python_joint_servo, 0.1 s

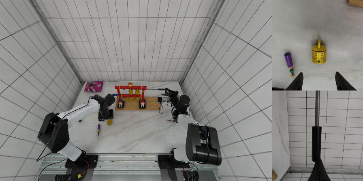R joints -10 86 37 49 -28 -90, 438 -294 230, 95 32 0, 0 1 100, 0. L joints -28 97 71 -65 0 -40, 259 163 74, -3 2 -100, 21 -98 -3, 59. Camera -47 -62 794, 64 1 -77, 0 -100 -1
right.servo_j([-0.170, 1.501, 0.646, 0.863, -0.492, -1.571])
right.gripper.move(0.000)
left.servo_j([-0.491, 1.697, 1.233, -1.127, 0.001, -0.701])
left.gripper.move(0.059)

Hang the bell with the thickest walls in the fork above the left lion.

right.servo_j([-0.170, 1.501, 0.642, 0.868, -0.490, -1.570])
left.gripper.move(0.060)
